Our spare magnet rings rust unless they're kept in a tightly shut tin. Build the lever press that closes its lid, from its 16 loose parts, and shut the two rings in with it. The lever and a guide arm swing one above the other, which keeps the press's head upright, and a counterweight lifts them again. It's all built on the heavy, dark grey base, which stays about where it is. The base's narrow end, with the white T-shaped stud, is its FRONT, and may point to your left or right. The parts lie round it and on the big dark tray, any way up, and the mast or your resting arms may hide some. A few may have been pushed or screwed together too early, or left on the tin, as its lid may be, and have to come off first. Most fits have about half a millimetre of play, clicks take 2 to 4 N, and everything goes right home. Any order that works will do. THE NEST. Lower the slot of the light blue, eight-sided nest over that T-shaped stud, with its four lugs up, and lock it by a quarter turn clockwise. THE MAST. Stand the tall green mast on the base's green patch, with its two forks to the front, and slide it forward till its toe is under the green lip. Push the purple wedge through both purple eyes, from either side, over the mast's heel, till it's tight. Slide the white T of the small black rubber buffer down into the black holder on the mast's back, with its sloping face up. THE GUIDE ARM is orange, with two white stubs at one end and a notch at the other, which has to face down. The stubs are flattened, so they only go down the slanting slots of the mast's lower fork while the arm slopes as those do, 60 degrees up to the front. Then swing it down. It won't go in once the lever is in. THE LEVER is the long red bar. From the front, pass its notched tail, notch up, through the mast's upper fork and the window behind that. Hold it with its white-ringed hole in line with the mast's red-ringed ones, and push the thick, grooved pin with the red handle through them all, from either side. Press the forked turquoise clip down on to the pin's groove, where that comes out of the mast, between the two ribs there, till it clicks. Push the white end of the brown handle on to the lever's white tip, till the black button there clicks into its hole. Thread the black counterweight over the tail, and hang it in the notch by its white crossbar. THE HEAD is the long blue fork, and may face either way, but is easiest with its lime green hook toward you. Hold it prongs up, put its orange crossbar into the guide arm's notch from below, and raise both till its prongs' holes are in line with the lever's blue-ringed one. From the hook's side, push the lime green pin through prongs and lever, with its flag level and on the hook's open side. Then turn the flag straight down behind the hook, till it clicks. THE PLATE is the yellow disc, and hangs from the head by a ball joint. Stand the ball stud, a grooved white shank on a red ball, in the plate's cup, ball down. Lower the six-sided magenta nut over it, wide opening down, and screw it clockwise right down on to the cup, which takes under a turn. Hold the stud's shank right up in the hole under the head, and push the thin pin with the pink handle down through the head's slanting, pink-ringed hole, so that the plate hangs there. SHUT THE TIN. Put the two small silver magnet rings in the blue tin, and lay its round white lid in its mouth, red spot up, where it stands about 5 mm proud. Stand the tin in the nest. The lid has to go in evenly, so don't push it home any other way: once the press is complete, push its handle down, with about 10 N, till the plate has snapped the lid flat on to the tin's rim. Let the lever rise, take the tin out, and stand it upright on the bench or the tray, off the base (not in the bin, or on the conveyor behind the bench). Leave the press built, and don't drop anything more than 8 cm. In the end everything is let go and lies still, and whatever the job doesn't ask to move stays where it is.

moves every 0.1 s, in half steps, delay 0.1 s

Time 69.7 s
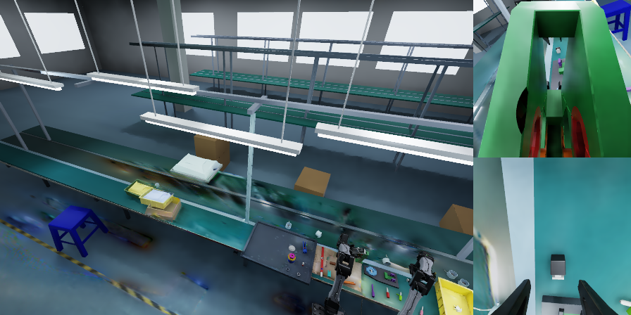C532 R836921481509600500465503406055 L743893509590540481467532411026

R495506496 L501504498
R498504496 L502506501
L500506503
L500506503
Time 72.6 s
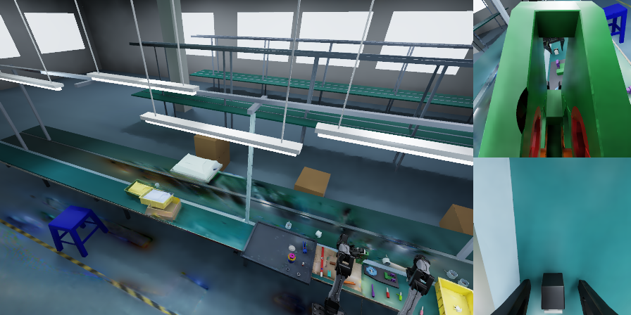C532 R835932480509600497465500406055 L743894508590539479466530411026

R504496501
R504494501
R503494502
R502494504
R500494503
R500494503
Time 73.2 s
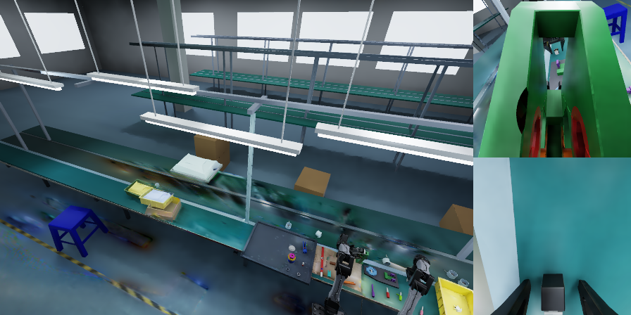C532 R835933480509600497466500406055 L743894508590539479466530411026

R500496503
R500496503
R500496503
R500496503
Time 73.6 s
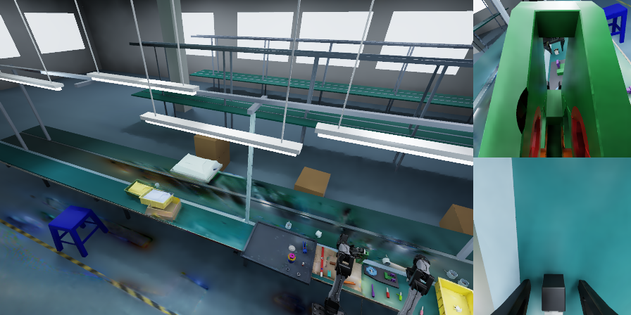C532 R835933480509600497466500406055 L743894508590539479466530411026

R500496503502500501460
R500496503502500501460
R500496503502500501464
R502496501502500501479
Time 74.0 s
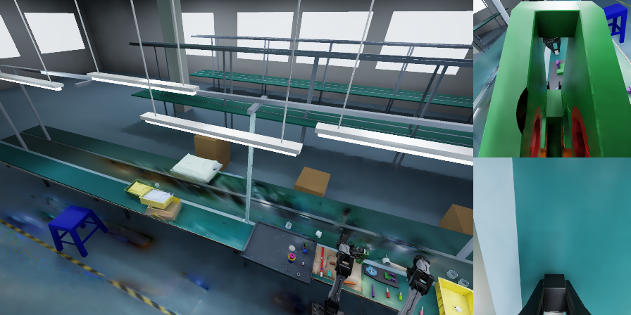C532 R835933480509600497467500406021 L743894508590539479466530411026

R502496501500500500479
R502496501500500500479
R503496500
hold
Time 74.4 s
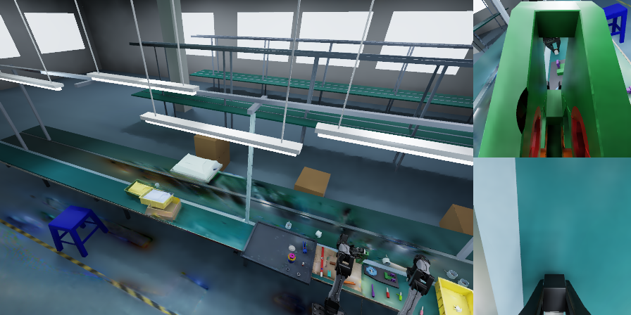C532 R835932480509600498467501406021 L743894508590539479466530411026

R498500496
R498500496
R498500496
R498500496
R498500496
R498502496
R498502496
R498502496
R497502498
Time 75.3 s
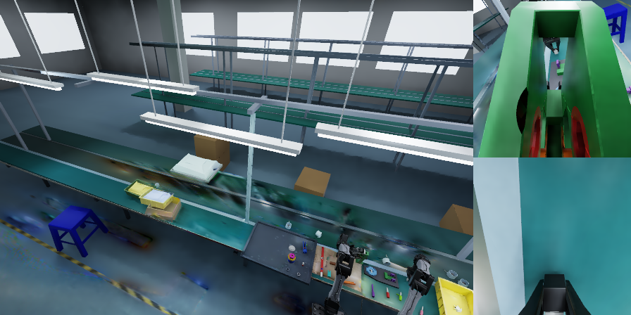C532 R835932480509600498467501406021 L743894508590539479466530411026

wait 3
R498494499
R498486499
R498478499
R500472500
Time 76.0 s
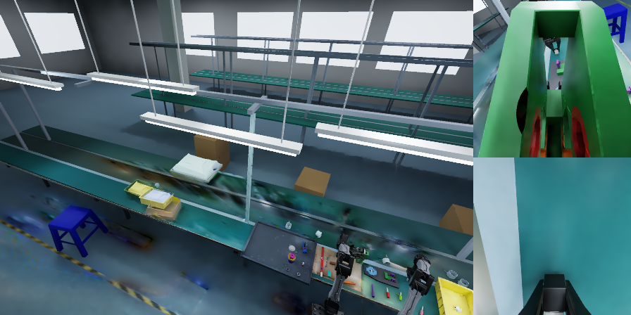C532 R835931480508600497467500406021 L743894508590539479466530411026

R494464501500496500490
R490458500500492500490
R491454496500480500490
R493450492502470501490
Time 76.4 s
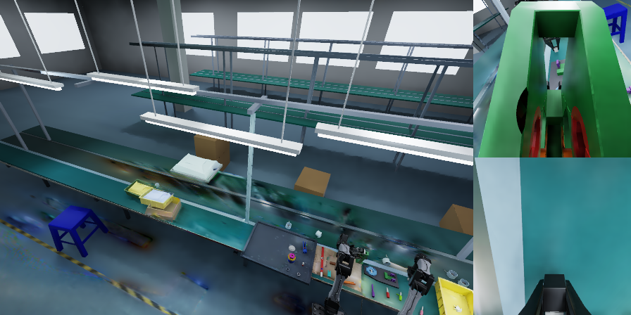C532 R834929480507600497468499405021 L743894508590539479466530411026

R495446494503458500490
R499442494506450499490
R504442495507446498490
R505444494507444498490
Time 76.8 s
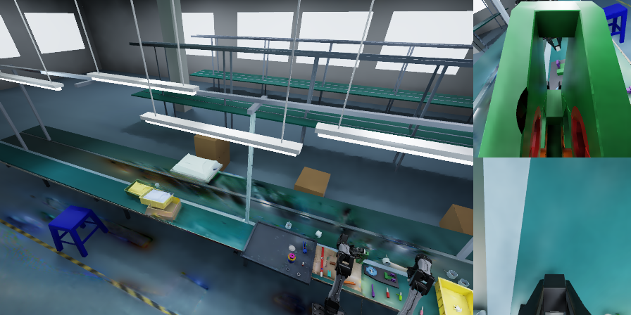C532 R833927478505600496487496401021 L743894508590539479466530411026

R505450494506444499490
R505454494506442499490
R504456495506442499490
R505456496507442498490
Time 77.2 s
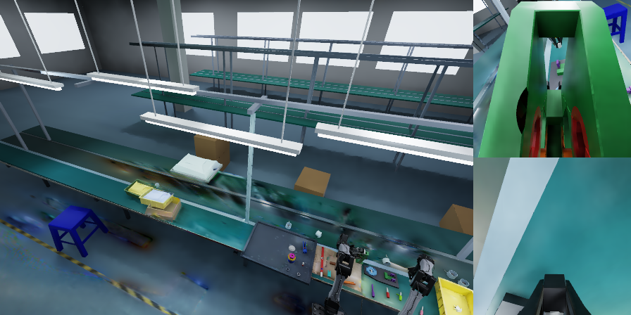C532 R834926476503600496514496401021 L743894508590539479466530411026

R507454498507442498490
R507454498510442497490
R507454498510442497490
R508454499510442497490
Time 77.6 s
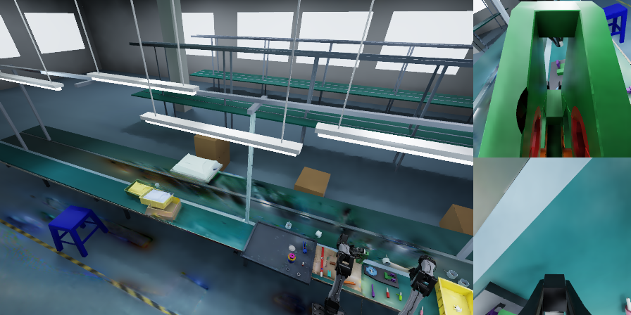C532 R835925474502600496540496408021 L743894508590539479466530411026

R507458498510442497490
R505460496508442499490
R505460496508442499490
R505460496510442497490
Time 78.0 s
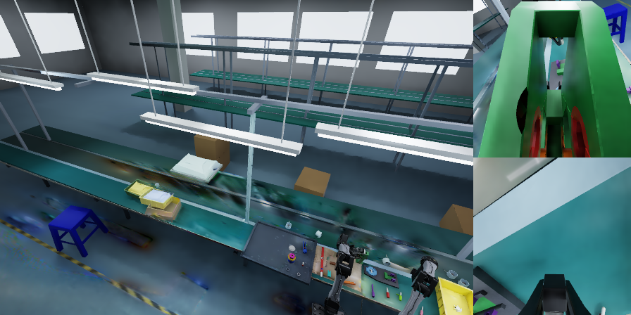C532 R836925472501600497563498423021 L743894508590539479466530411026

R506460499510442497490
R506460499510442497490
R506460499510442497490
R506460499511442498490
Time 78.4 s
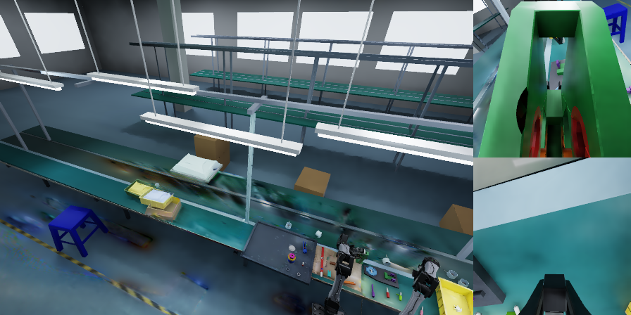C532 R837925470499600498582499443021 L743894508590539479466530411026

R506460499511442498490
R506460499512442497490
R507460500512440497490
R504460501512440497490
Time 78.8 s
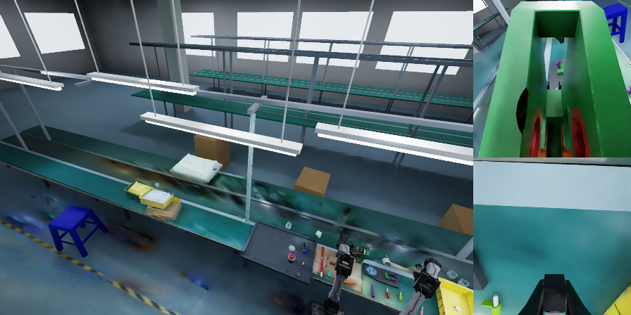C532 R838924468498600498594502467021 L743894508590539479466530411026

R504460501512442497490
R504460501512442497490
R503460500514442498490
R503462500514442498490
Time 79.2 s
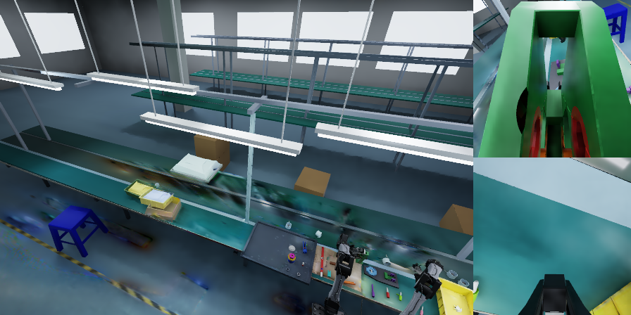C532 R839924467497600499600503494021 L743894508590539479466530411026

R501462498514442498490
R501464498513442500490
R498464499513440500490
R498466499514440498490
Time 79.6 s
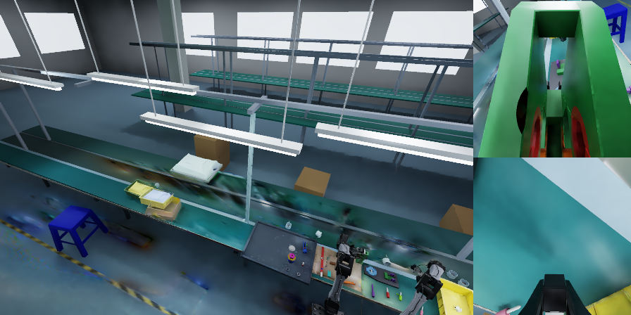C532 R841924465495600500598505521021 L743894508590539479466530411026

R502468501514442498490
R502472501515442496490
R502476501515442496490
R502480501514442498490
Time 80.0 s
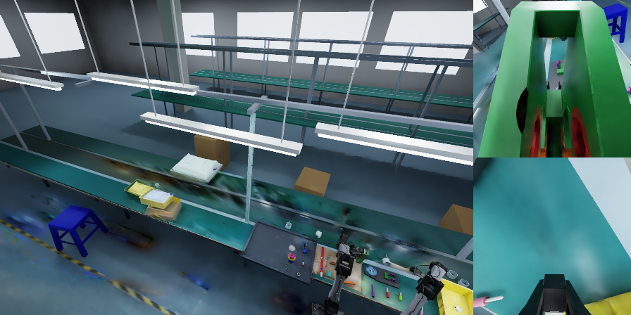C532 R841924464494600501588505547021 L743894508590539479466530411026

R502488501515444496490
R500494503515448496490
R500504503514454495490
R504506508515460493490
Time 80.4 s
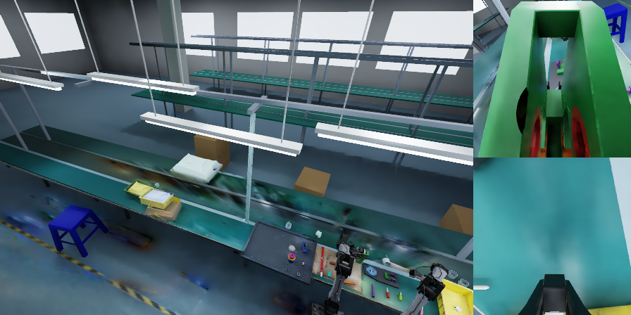C532 R841926462491600501573506568021 L743894508590539479466530411026

R506498512515472493490
R507496515515482493490
R507496515513488492490
R504496515512492494490
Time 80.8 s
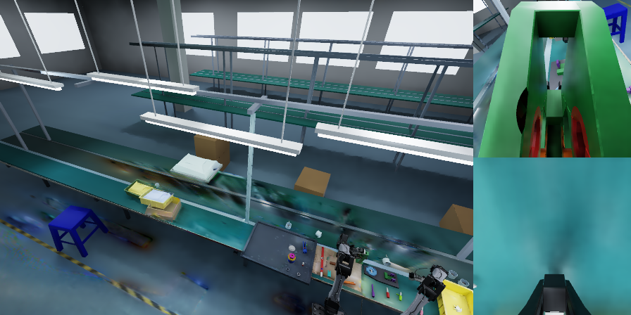C532 R841929461491600502563505577021 L743894508590539479466530411026

R504496515512496494490
R505496514512498494490
R503496512511498496490
R503496512511500496490
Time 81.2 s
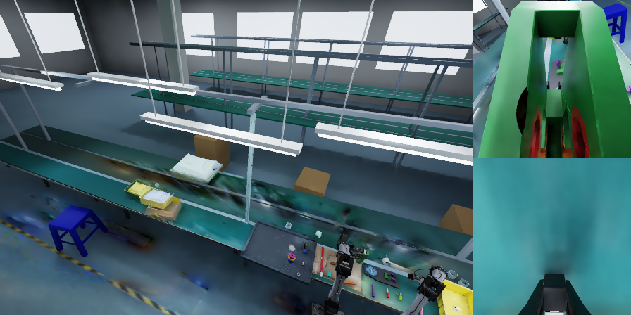C532 R841932461491600502561504579021 L743894508590539479466530411026

R504496515511500496490
R502500514510500497490
R500502513510500497490
R499500512510500497490
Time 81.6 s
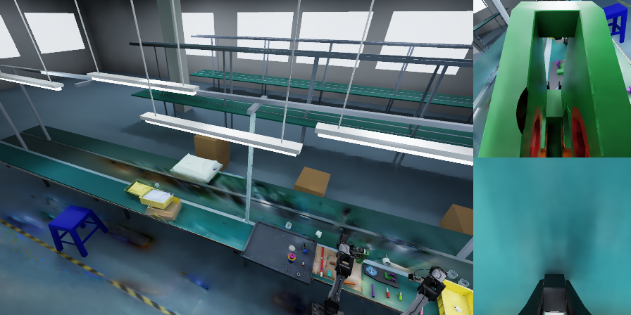C532 R842932461492600502561503579021 L743894508590539479466530411026

R499500512508500499490
R499496512510500497490
R499496512510500497490
R499496512508500499490
R499496512508500499490
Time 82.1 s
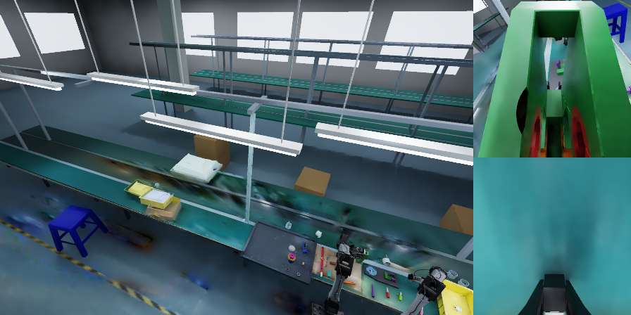C532 R842933461492600503561503579021 L743894508590539479466530411026

R499496512508500499490
R500496510507500498490
R500496510
R500496507
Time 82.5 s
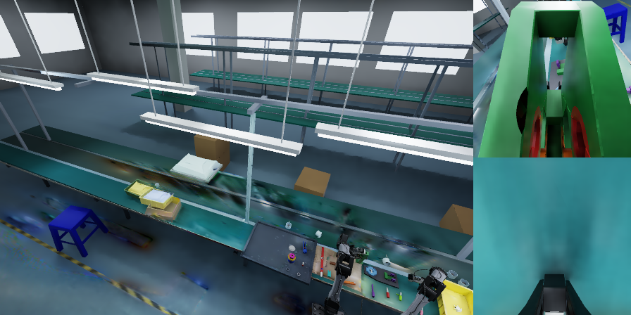C532 R842933462492600505562501579021 L743894508590539479466530411026

R500496503
hold
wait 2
R500498500500500500533
R501498498500500500533
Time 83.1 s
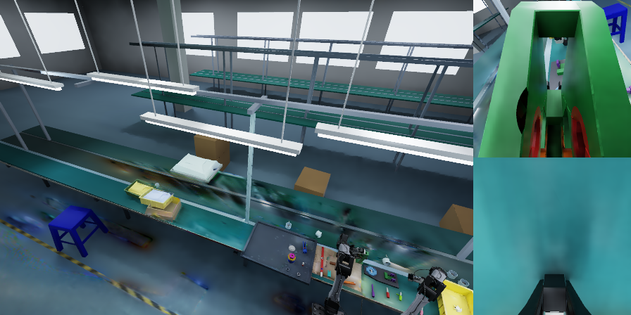C532 R842933462493600506562500579024 L743894508590539479466530411026

R501498498500500500526
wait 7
R498494499
R497492498
R497486498
R496482495
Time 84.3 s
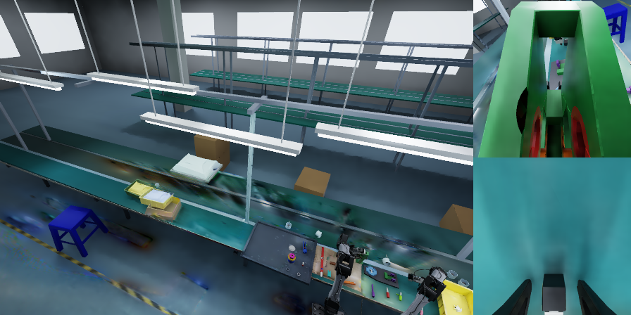C532 R842932463493600507561499579053 L743894508590539479466530411026

R495476494499502502500
R493472492
R496462495496504502500
R500452500497506498500
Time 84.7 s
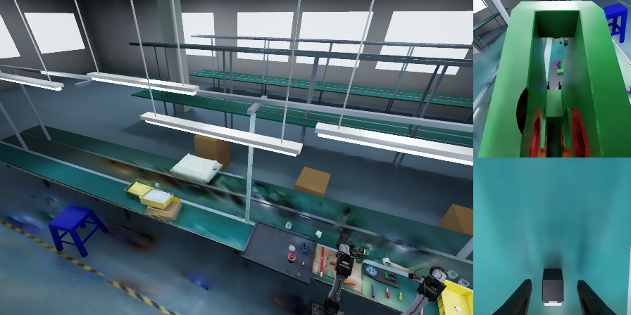C532 R842930463494600507561498579053 L743894508590539479466530411026

R507444518499520492500
R507448530502534487500
R509452539502546484500
R511458546504552481500
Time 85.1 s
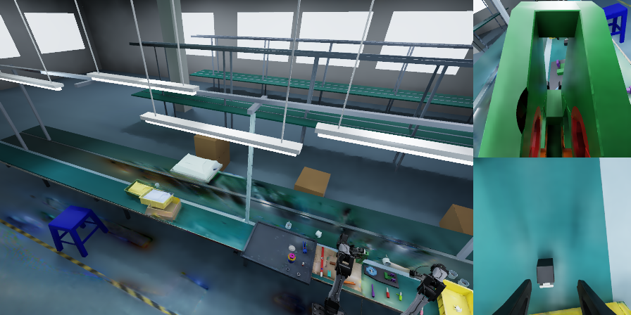C532 R843924465497599510567495574053 L743894508590539479466530411026

R522462548507556478500
R533464547509560474500
R537466545510562473500
R538466543512562474500
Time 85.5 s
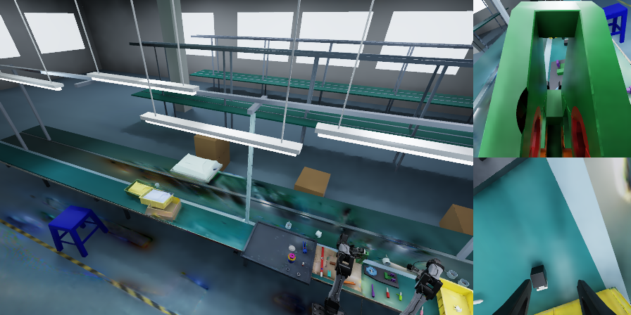C532 R842920472505599511581489557053 L743894508590539479466530411026

R538466540512562474500
R536466539515562473500
R538466536515562473500
R537464535517564473500
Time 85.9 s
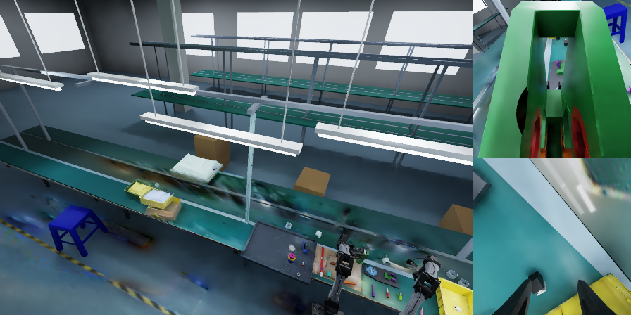C532 R843918477515598512592482534053 L743894508590539479466530411026

R534468528516564475500
R534470525518564476500
R530474520518564476500
R529478519518564476500
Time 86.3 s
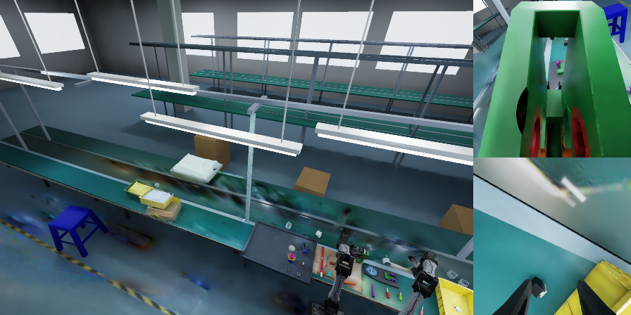C532 R845914481525596513596473508053 L743894508590539479466530411026

R527478517518564476500
R528476516519564477500
R528476513519564477500
R527476507521564475500
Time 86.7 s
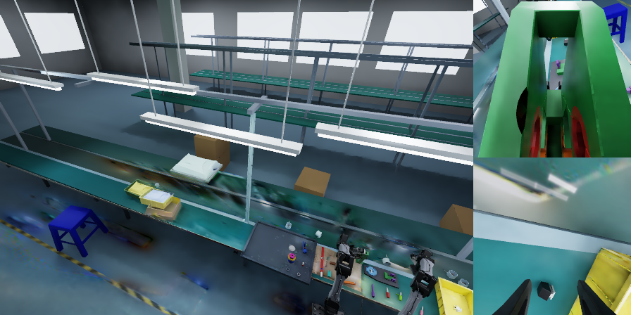C532 R845913483533594510593469481053 L743894508590539479466530411026

R525476506519564474500
R524478505519564474500
R524478505522564474500
R523480499522564474500
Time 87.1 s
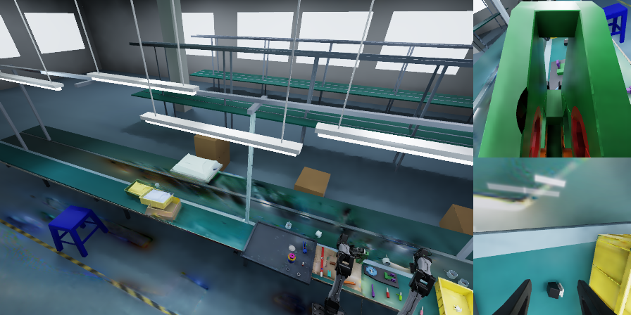C532 R845912483541591506583466456053 L743894508590539479466530411026

R521482495520564473500
R522480497520564473500
R518482496520564473500
R516486492519564471500
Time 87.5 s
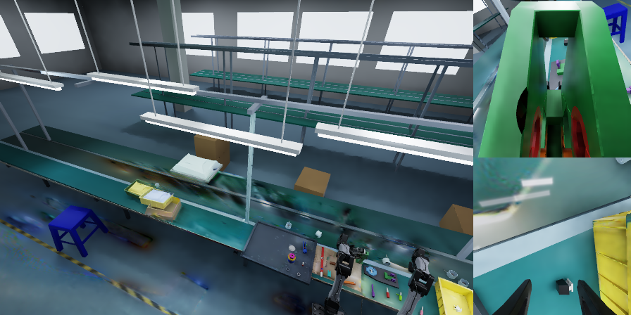C532 R844913482546589500567465434053 L743894508590539479466530411026

R514492488519564471500
R512494484517564470500
R511494481517564470500
R511492481517564467500
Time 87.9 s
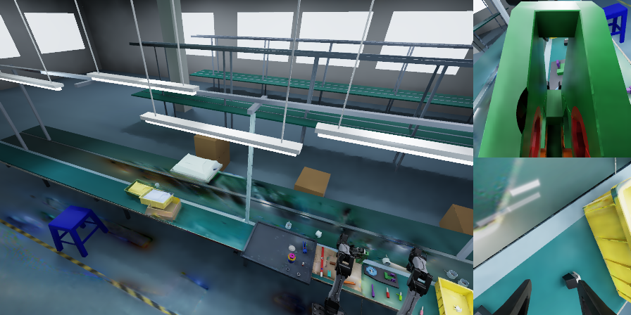C532 R843913481551586493545467417053 L743894508590539479466530411026

R507496478514564468500
R502502474513562470500
R498510469510562470500
R496516465508562469500
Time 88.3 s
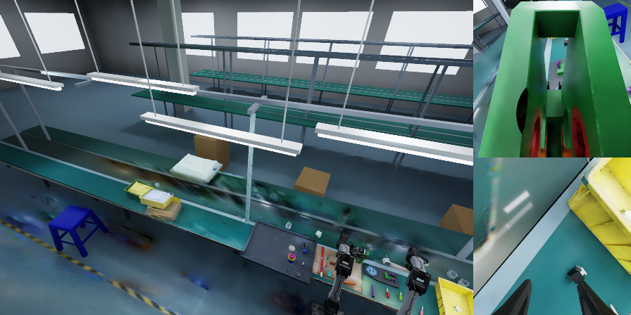C532 R842912480557581487518472406053 L743894508590539479466530411026

R492520460504560468500
R490526456501560468500
R487532453499558467500
R486538452499558467500
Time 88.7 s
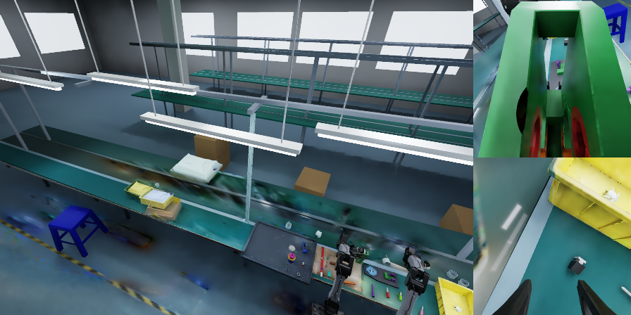C532 R840912477561577479491480402053 L743894508590539479466530411026

R484548451495556466500
R483552453495554466500
R483552453493550465500
R484548454493548465500
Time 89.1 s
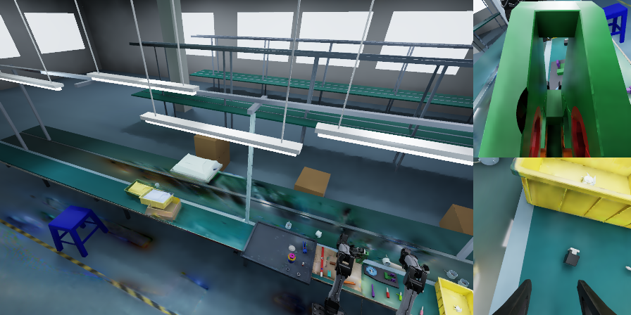C532 R837916474562572468465489407053 L743894508590539479466530411026

R492538460489534472500
R495538464487528473500
R498534469489524474500
R498536469488522476500
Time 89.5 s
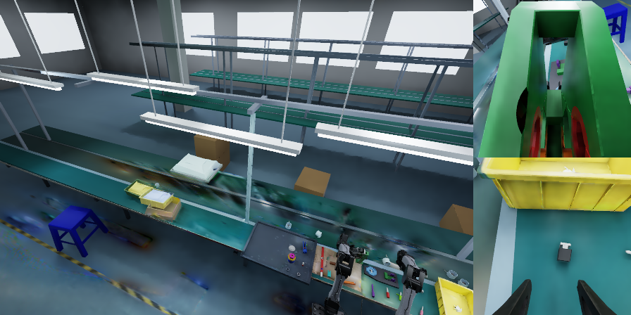C532 R835919471562567460448497414053 L743894508590539479466530411026

R497536470485518479500
R500536470483514483500
R503536470482512484500
R505538469481510486500
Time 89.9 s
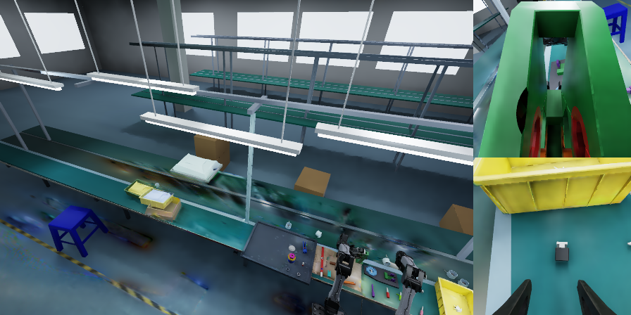C532 R835921471563565457441504419053 L743894508590539479466530411026

R505536469480508487500
R504530471478506489500
R505526474480504490500
R506524475480502490500
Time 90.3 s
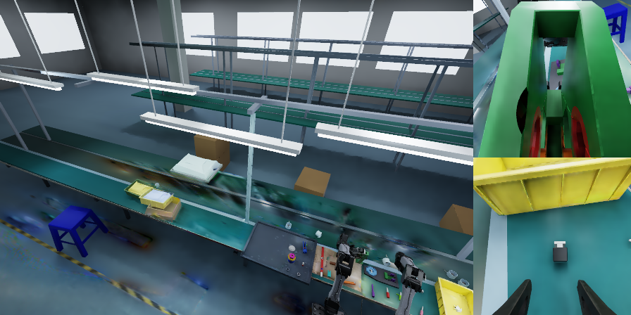C532 R835923470563564456439506421053 L743894508590539479466530411026

R506522475479502492500
R506522475479502492500
R505518479482500491500
R503506485485500494500
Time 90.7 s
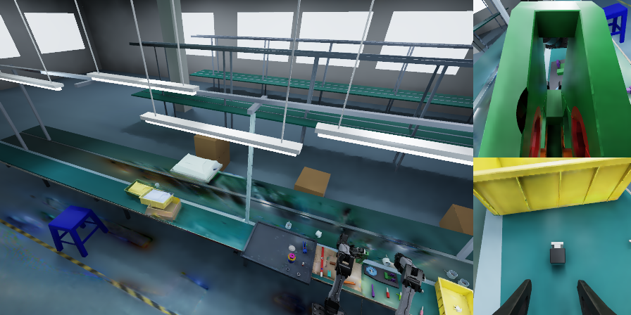C532 R835926468563561453438503422053 L743894508590539479466530411026

R503496490491500496500
R504492495
R503494500
R500496503
